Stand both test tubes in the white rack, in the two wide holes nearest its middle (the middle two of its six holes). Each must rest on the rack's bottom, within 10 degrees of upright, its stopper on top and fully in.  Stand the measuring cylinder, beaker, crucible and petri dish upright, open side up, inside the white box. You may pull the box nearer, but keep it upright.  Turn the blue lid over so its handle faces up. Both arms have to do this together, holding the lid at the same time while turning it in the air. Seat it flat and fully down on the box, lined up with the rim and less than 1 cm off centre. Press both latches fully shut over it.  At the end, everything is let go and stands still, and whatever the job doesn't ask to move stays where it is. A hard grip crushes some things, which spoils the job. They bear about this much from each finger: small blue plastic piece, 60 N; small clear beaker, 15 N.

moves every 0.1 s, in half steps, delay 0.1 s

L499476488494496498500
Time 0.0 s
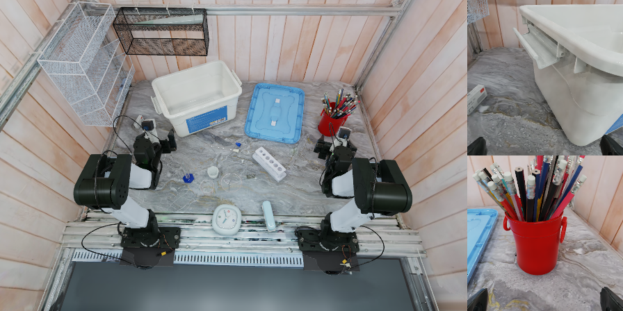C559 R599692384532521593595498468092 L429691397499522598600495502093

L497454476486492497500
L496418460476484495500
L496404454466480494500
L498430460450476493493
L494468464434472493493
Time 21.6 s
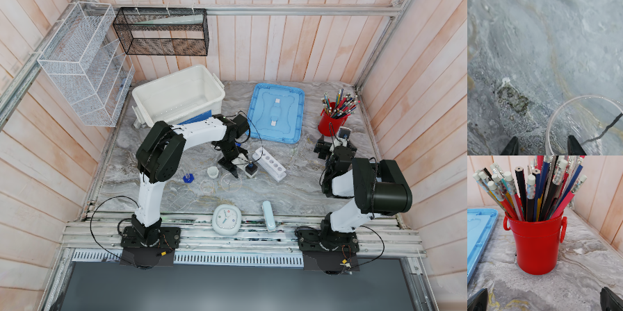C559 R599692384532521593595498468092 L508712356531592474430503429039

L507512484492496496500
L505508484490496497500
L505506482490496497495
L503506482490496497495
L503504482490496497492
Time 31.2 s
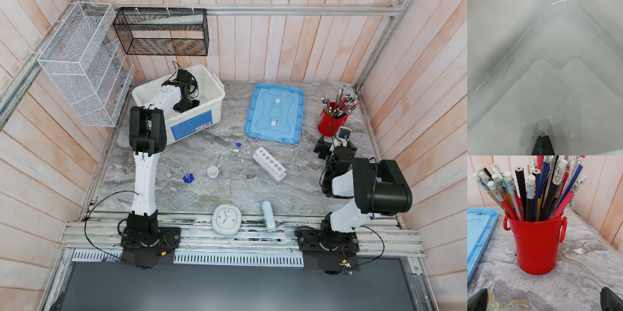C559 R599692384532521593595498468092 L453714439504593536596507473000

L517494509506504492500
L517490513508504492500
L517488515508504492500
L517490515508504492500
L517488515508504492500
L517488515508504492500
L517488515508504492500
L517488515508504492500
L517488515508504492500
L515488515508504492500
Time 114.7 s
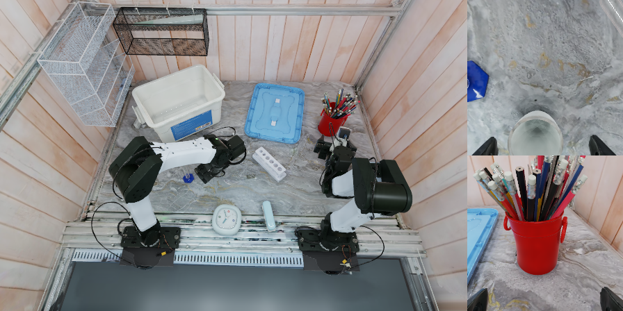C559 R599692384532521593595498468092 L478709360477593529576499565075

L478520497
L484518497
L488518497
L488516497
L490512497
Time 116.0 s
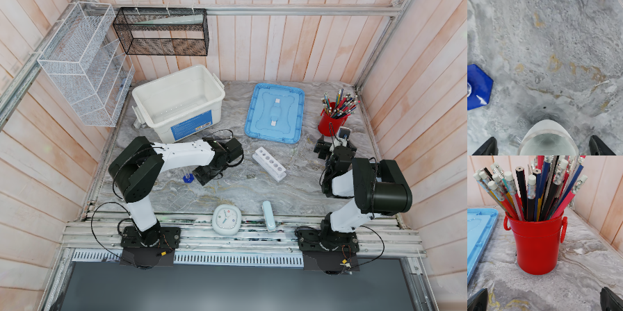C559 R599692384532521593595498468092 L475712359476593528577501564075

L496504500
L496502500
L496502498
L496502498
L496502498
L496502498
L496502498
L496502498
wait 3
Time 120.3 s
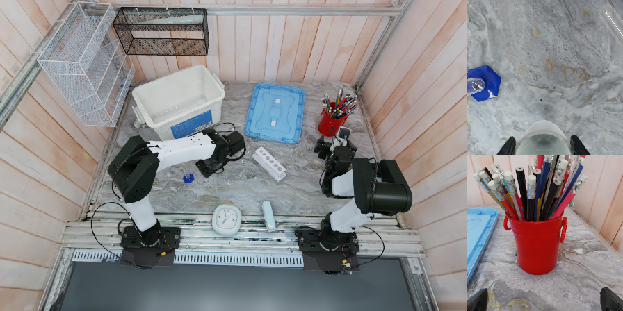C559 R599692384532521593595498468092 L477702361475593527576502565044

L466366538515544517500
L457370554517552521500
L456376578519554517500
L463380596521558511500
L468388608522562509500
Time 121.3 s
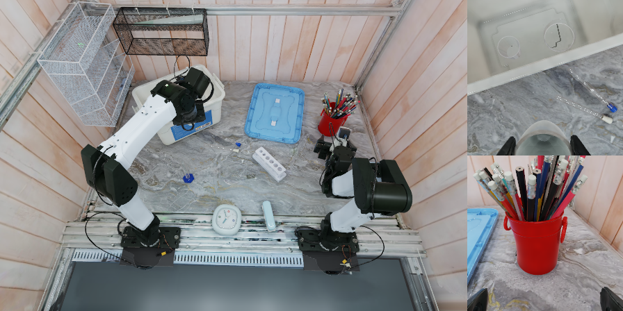C559 R599692384532521593595498468092 L461660394490586551599503514044

L471444628512570507500
L468450620510570507500
L468460620512568503500
L468470620512568501500
L472490620514564497500
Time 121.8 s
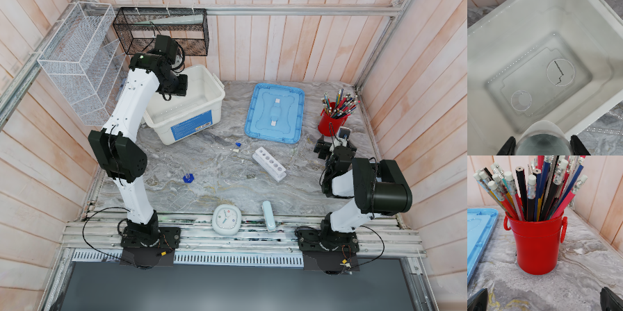C559 R599692384532521593595498468092 L451654416503585553599506486044

L472504618514560495500
L485536597512550495500
L498556580512542495500
L510562546508534498500
L516550537512526499500
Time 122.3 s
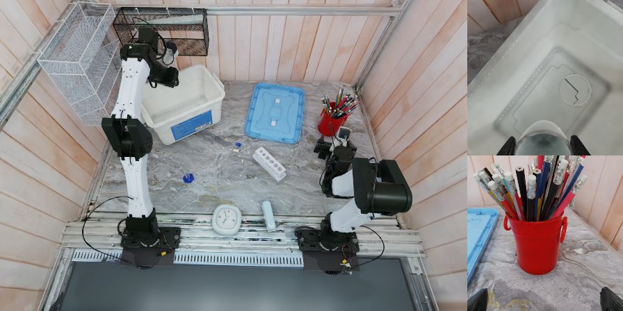C559 R599692384532521593595498468092 L444664434517586548592503462044

L514570535510520501500
L508588538506516502500
L506582540508514502500
L506570542508512502500
L504570540506512504500
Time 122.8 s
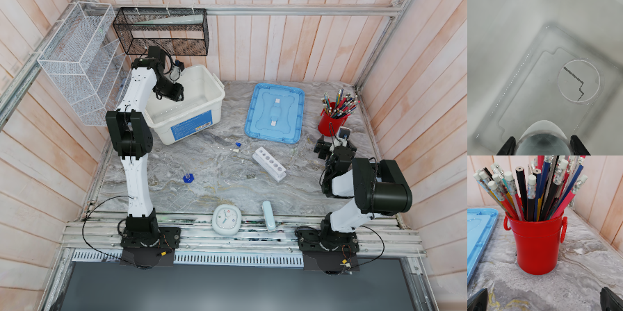C559 R599692384532521593595498468092 L445685434519591537589500454044

L504570536502512504500
L502572530502512504500
L501572526502510506500
L501558526508508504500
L501548526510508503500
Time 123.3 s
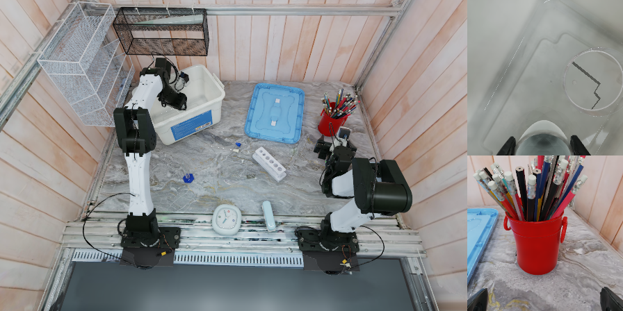C559 R599692384532521593595498468092 L444702435518594529587498451044

L501540528514506501500
L504534530514506501500
L503528528514506499500
L504520530514506499500
L503514526514504499500
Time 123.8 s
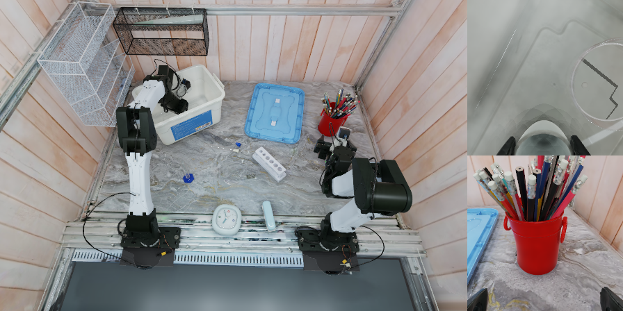C559 R599692384532521593595498468092 L444709435518594529587499450044

L503512524512504499500
L505510516510504501500
L505506512506504502500
L505506512506504502500
L501506512506502502500
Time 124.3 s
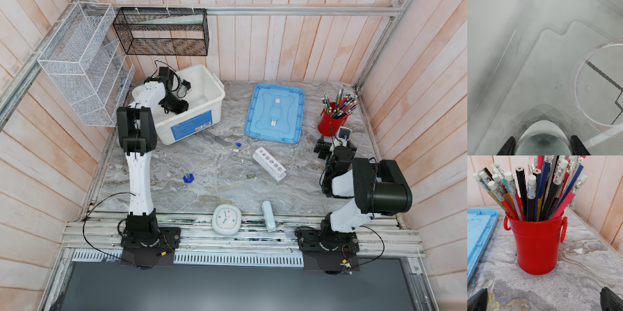C559 R599692384532521593595498468092 L444710436518594529587499450044

L501506512506502502500
L501506512506502502500
L501506512506502502500
L499506512506502502500
L499506512506502502500
L501506510506502500500
L500506508
L502506508
L502506506
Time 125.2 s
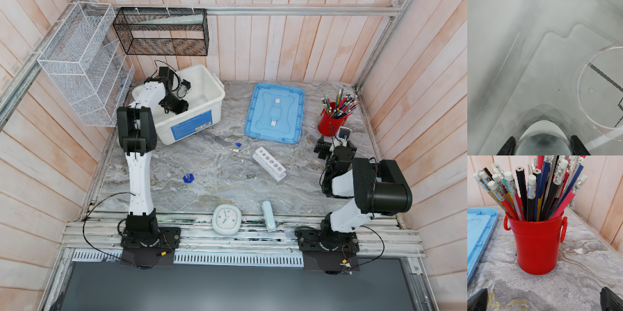C559 R599692384532521593595498468092 L444710436517594531587500450044

L502506506
L502506504
L504506504
L502506504
L502506504
L502506504
L504506504
L502506504
L502506504502502500515
L502506504502502500515
L502504506504502500510
L502502506
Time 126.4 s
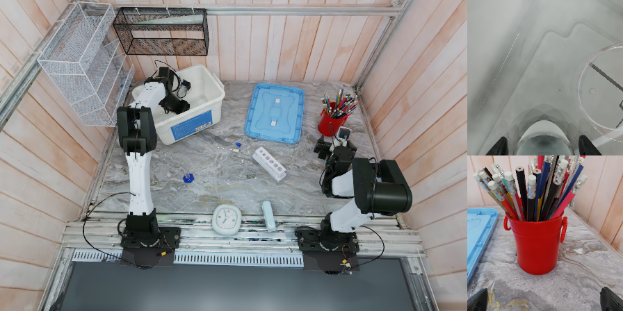C559 R599692384532521593595498468092 L444711436517594531587500450058

L502502506
L502498508
R484498509494490496500 L502470504
R471494518488480495500 L502442498
R457492522481470489500 L502416498506504500500
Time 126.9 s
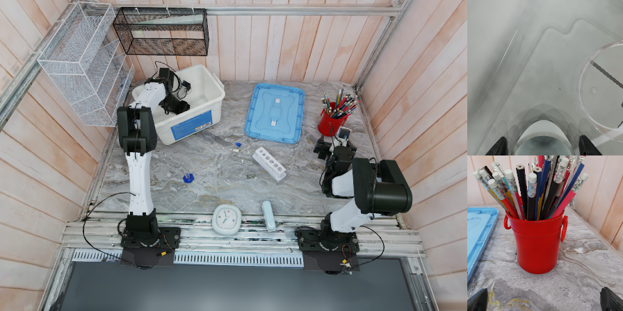C559 R598693385531522593595497469092 L444712436517594529587500450058

R445490527477462485500 L502390504512504499500
R437502521469456484500 L504366508520500495500
R435512515463454484500 L506358502522498493500
R433514512461454484500 L508342500526496491500
R430516508461454482500 L510324503531496488500
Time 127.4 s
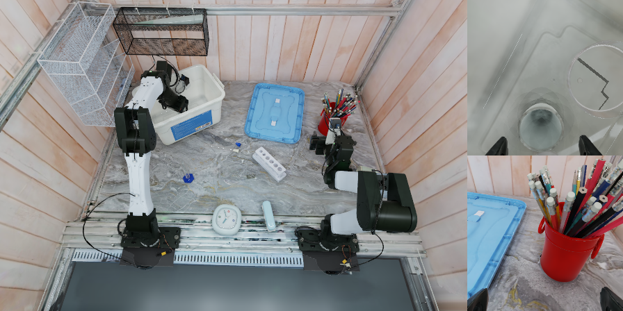C559 R589688390510532594599486494092 L444699435517594531587501451058

R428518504461452482495 L510310501535494488500
R430518502461452482495 L512304497537494486500
R432520500461452484489 L513302487539492486500
R432522498459452484491 L513304479539490484500
R430524494459452484487 L515346443535490486500
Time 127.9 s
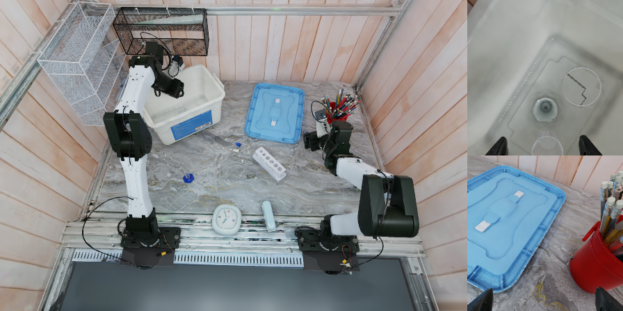C559 R578687393491547588595478522081 L444675435518587545589505455058

R429528490457452484491 L515384413533490488500
R431526486457452484488 L516428385530490490500
R435522485459452484492 L520442389532490492500
R435520481459452484487 L519452399532492492500
R435520477457452484491 L517458401532492490500
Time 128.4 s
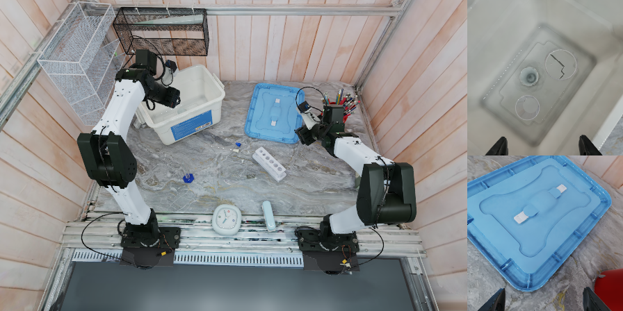C559 R567687396474564572583476551061 L445665411518584552592504461058

R435520475457452484486 L515464399530490490500
R439520473457454486490 L516470393528492491500
R440522467455454486485 L516474389526492491500
R442522463455454486490 L514482383522490491500
R442522461455452484485 L512490379520490491500
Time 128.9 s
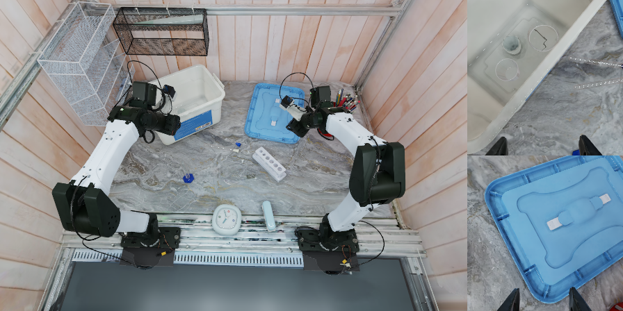C559 R555686399465579550563480575038 L448667384518579558593504465058

R444522459455452484490 L510498377518490491500
R448526455453452484491 L505510374514488491500
R451528452451452485500 L501522372510486493500
R459538448451452485500 L496532384508484494500
R465544446449454485500 L489542396508480496500
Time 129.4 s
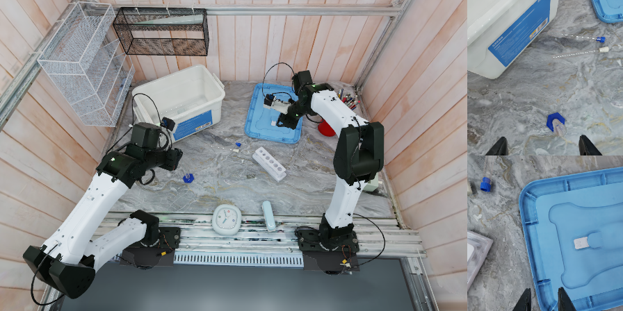C559 R543687401463590523536491593022 L452671353522574564593504464058

R477564447459466488500 L492542454510478491500
R488576455472476493500 L498538508511476489500
R498566454478486497500 L500526538509478489500
R498552464484492499500 L514508541511488487500
R499534484492496498500 L516492531511494489500
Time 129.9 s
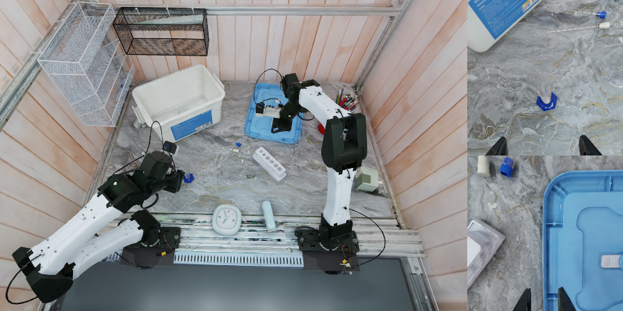C559 R541697399466593509523499597022 L452681347517574565595504470058

R502526500496498498500 L511490519510496491500
R502522496 L509486514508498492500
R503522488492498498500 L507486512508498492500
R505520482490498497500 L509486512508498492500
R507518478488498497500 L509486512508498492500
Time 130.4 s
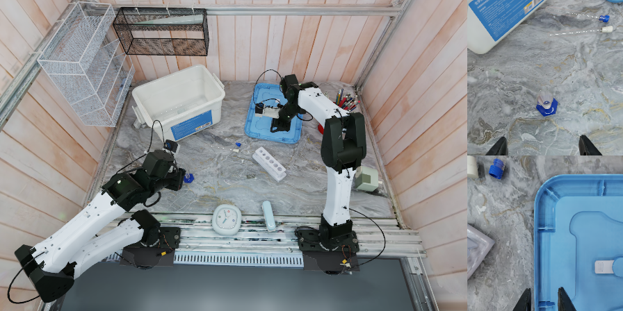C559 R540698402465593513523495597022 L453682348517574565596504471058

R507520474486498497500 L509486512508498492500
R507520472486498497500 L509486512508498492500
R507520472486498497500 L509486512508498492500
R507520472486498497500 L507488510508498494500
R507520472486498497500 L504492508506498496500
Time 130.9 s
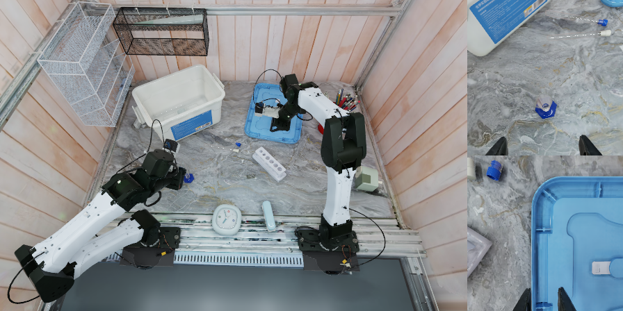C559 R540698402464592514523495597022 L453681348518573566596502471058

R506520470484498497500 L502496504
R506520470484498497500
R506520470484498497500
R506520470484498497500 L498498502
R506520470484498497500 L496498502
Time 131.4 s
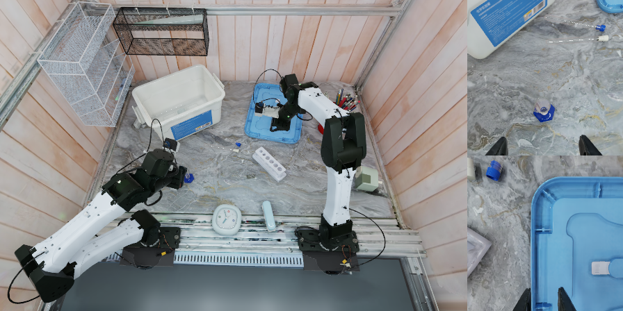C559 R540698402464593513523495597022 L454680349519571567596501472058

R507520472486498497500 L496498502
R505516476488500497500
R503512482492500498500
R501508488494500498500
R501508490
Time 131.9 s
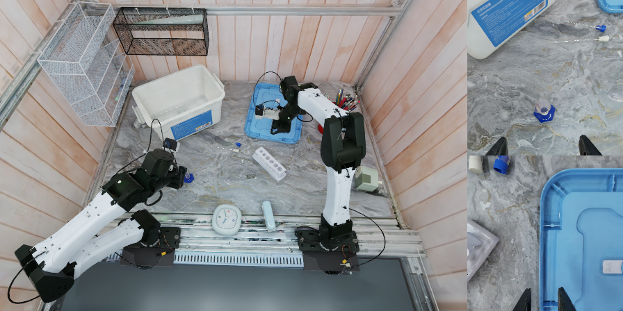C559 R540699400466593509522498597022 L454680349519571567596501472058

R501506490
R502506492
R502506492
R504506492
R504506492
R502506492
R502506492
R502506492
R504504492
R504506492
R502504494
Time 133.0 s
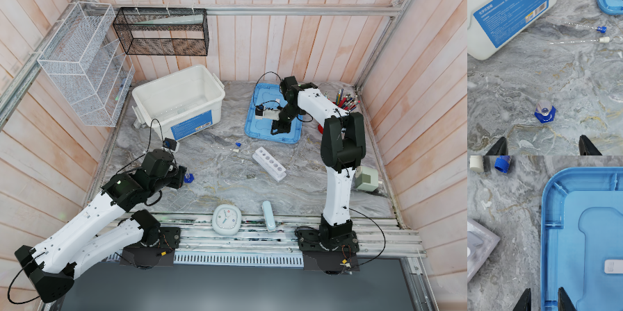C559 R540699399466593509522499597022 L454680349519571568596501472058

R502504494
R502504494
R502504496
R502504496
R502504496 L504508504498502500500
R502504496 L507516510498504498500
R502504496 L509526522
R502502496 L513532527496504498500
R500502496 L517524523496506498500
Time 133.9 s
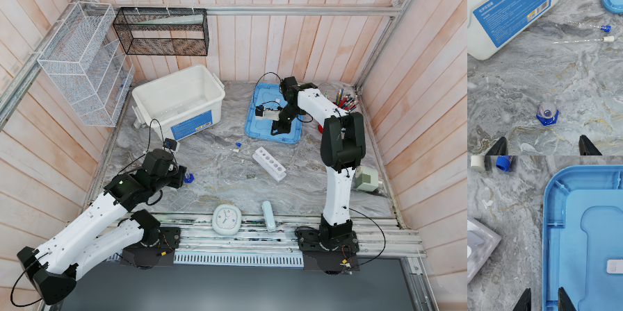C559 R540700399466594508522500598022 L453684352517572568596502473058

L521518523498506496500
L519514523502506494500
L517516521502504496500
L515516519500504496494
L517510517500504496494
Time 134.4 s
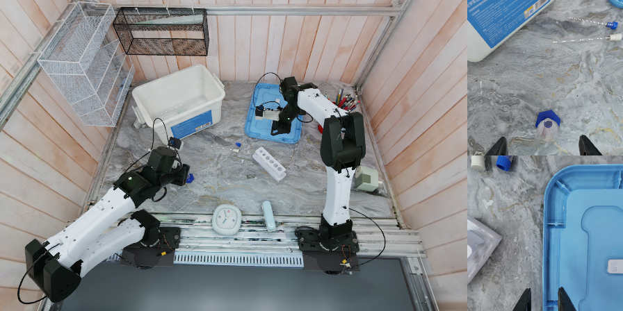C559 R541700399466594508522500598022 L455688355518572567596503472056

L515510517500504494500
L513508513500504496500
L511508511
L511506509
L508506508500500496500
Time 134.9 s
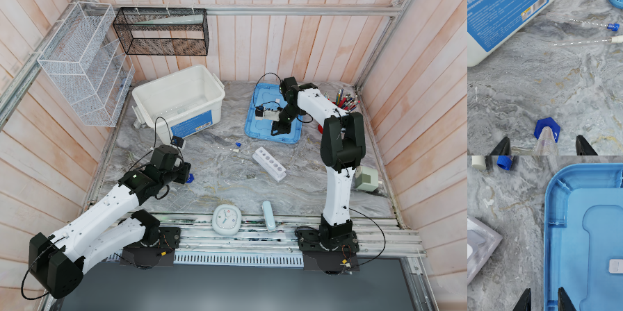C559 R541700399466594507522500598022 L456690358518572567596503471053

L504504506
L504502504
hold
hold
hold
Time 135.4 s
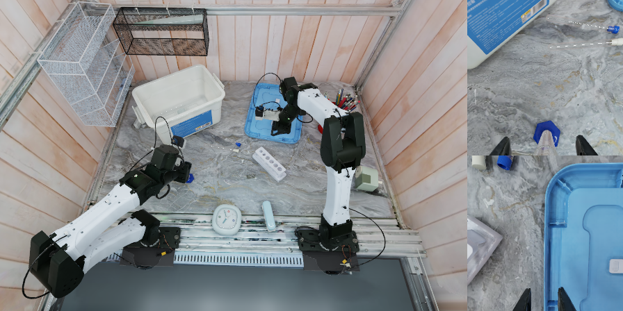C559 R541700398466594507522500598022 L456690359518571568596502472053

hold
hold
hold
hold
hold
hold
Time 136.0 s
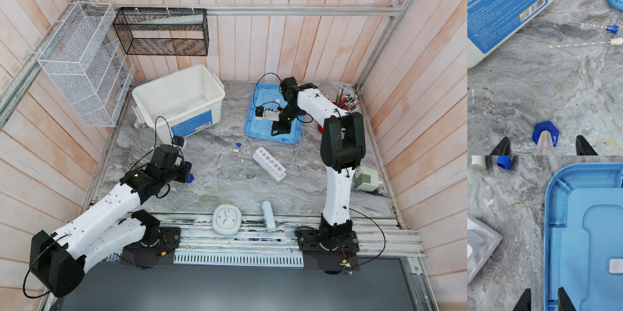C559 R541700398466594507522500598022 L456690359519571567596501471053

hold
hold
L500498500500498500495
L500498500500498500495
L498498500500498500492
L498498500502498500492
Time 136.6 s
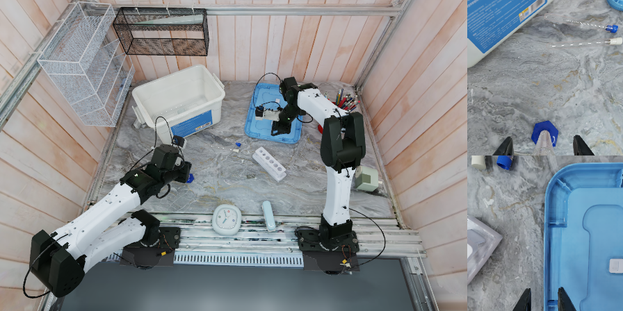C559 R541700398466594507522500597022 L456690359519572567596501471047

L498498500502498500492
L498498500500498502492
L498500500500498502492
L498500500500498502492
L498498500502498502492
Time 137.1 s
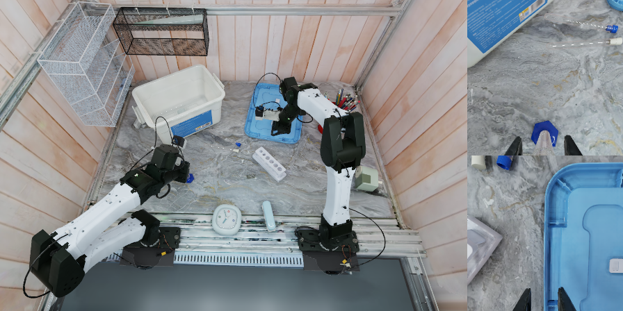C559 R541700398466594507522500597022 L456690359519572567596501471032

L498498500502498502492
L498498500500498502492
L496498500500498502492
L496498500502498502492
L498498500502498502492
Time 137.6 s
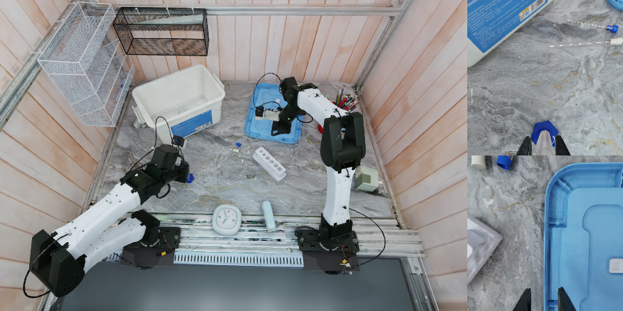C559 R541700398466594507522500597022 L456690359519572567596501471016

L498498500500500502493
L498500500500498502495
L498498500502498502495
L498498500502500502506
L496498500
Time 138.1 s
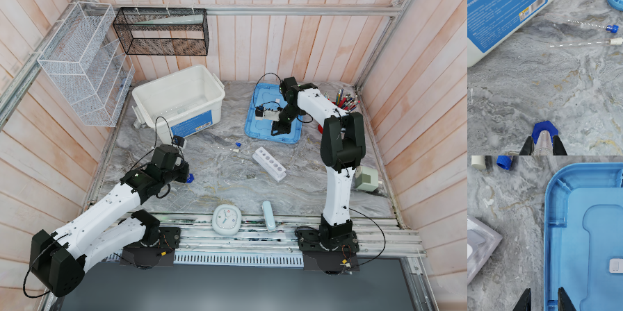C559 R541700398466594507522500597022 L456690359519572567596501471016

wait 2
L500488494496500502500
L499476490494502502500
L497444490494500500500
L500414494496498498500
L502422494
L494426496496490494500
L484432497494484494500
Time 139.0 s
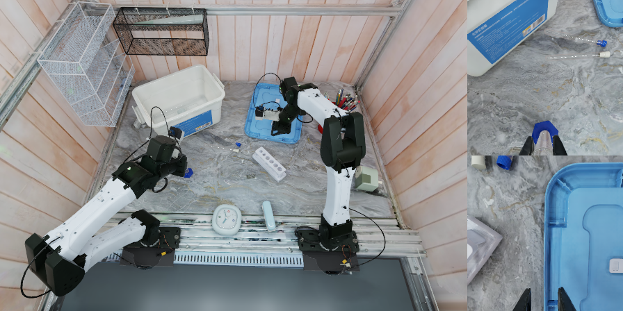C559 R541700398466594507522500597022 L457679359520571567596499472016

L482418503496478492500
L482430505498480494500
L477434513498478494500
L471436522496474496500
L468420532498470494500
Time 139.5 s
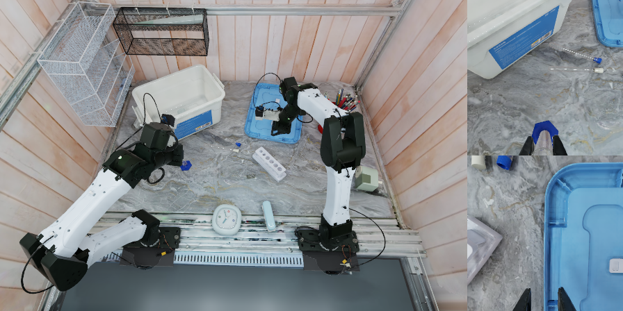C559 R541700398466594507522500597022 L455666361517571568598494482016

L477436523500478494500
L471444528498476496500
L466444532498474498500
L464428546498470496500
L472444534500478498500
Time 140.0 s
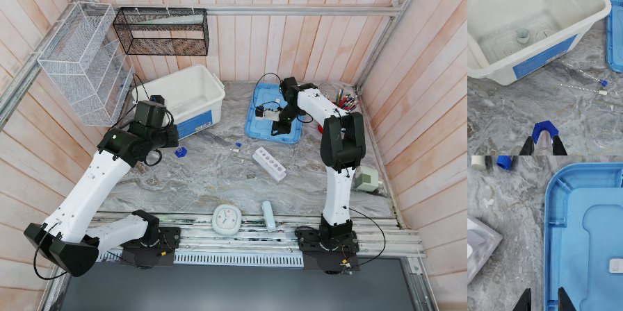C559 R541700398466594507522500597022 L451653371508572569599490500016

L468450534500478498500
L464452538498476500500
L459442554498470500500
L470454538500478500500
L466460536500476502500
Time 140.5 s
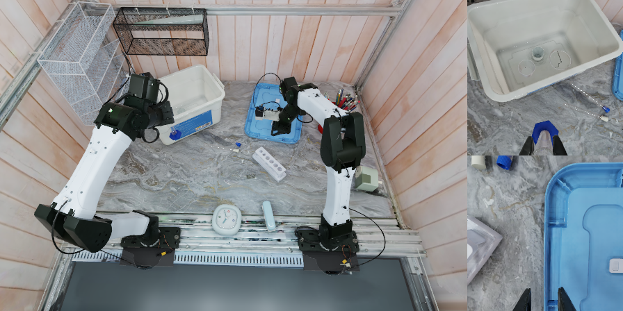C559 R541700398466594507522500597022 L446645381500572569598488513016

L460462540498474502500
L455450558498470502500
L464464542498476502500
L462470538498476504500
L458472540498474506500
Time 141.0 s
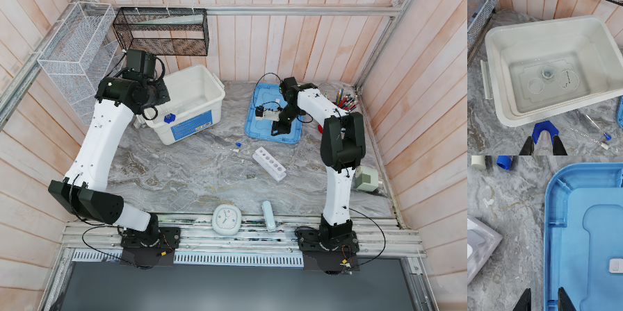C559 R541700398466594507522500597022 L441638392491573568596488526016

L451464559500468506500
L460476542498476506500
L458484540498476506500
L454486542498474508500
L447478561500468508500
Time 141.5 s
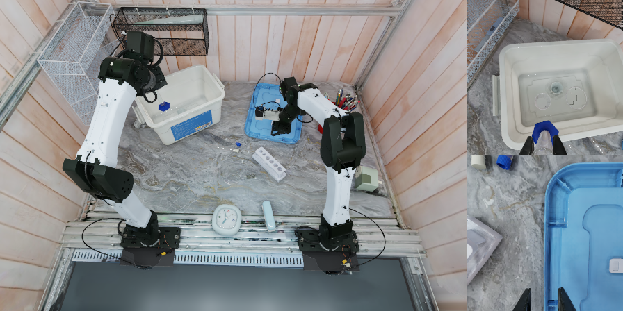C559 R541700398466594507522500597022 L435635404480572566591489539016

L458488542498474508500
L456500540497476510500
L452506539497474512500
L445500557501470514500
L456504538499476512500
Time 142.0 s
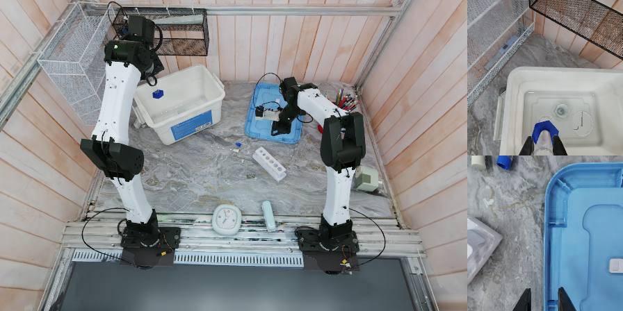C559 R541700398466594507522500597022 L427633419467570564584492553016

L460516538501478512500
L460520538505478514500
L459512550511478513500
L466528538511480511500
L473540517506484508500
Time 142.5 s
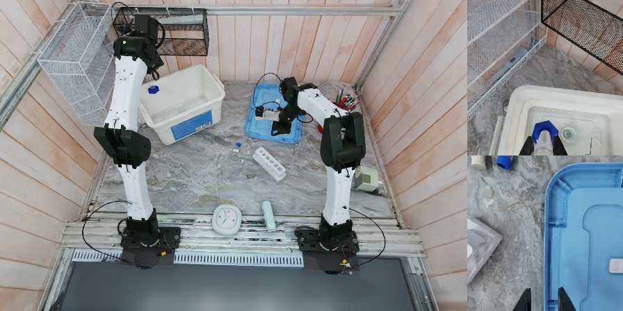C559 R541700398466594507522500597022 L422641429457568560579496561016

L482556503502486504500
L486540501508488502500
L486506501514490501500
L486504501516490501500
L486512501514490501500
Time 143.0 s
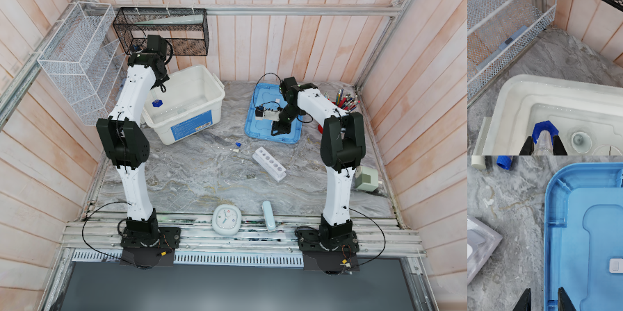C559 R541700398466594507522500597022 L421660430455572553577501564016

L486532499510490503500
L486542503506490504500
L488518503508490504500
R500508500 L488514505508492504500
R500516500 L488528505506492504500
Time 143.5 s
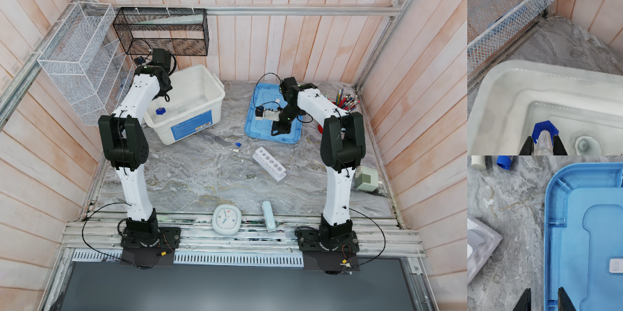C559 R541700398466594507522500597022 L421671431454572551575501566016

R498528500500502498500 L488544501502492506500
R496536504 L488544501502494506500
R494540506 L488542505504494506500
R494540508 L488544505502494506500
R497532510 L488534505502494506500
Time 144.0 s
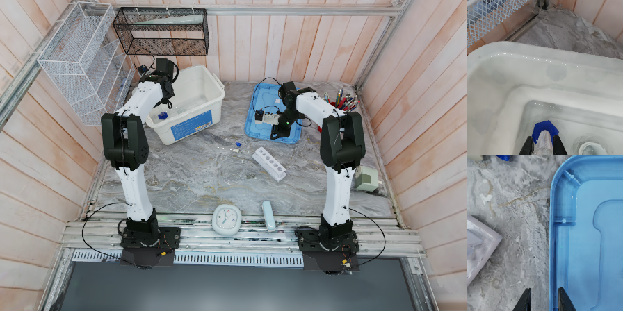C559 R541705397467594506523501597022 L421681431454572551575501566016

R497532512 L488532503500494506500
R497534510 L488532501498494506500
R498534506 L488530499498494506500
R498534506 L488528497498494506500
R498532506 L488524495498494506500
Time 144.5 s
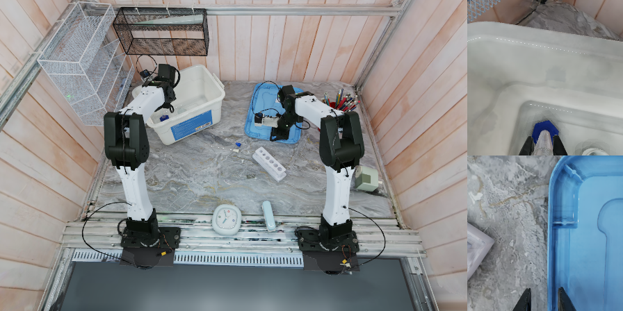C559 R540709397467594507523501597022 L421687432454572552575500566016

R498530508 L488518497498494506500
R498528506 L488516497498494506500
R498524506 L488516495496494506500
R498520504 L494514496496498504500
R498516504 L500512498496500502500
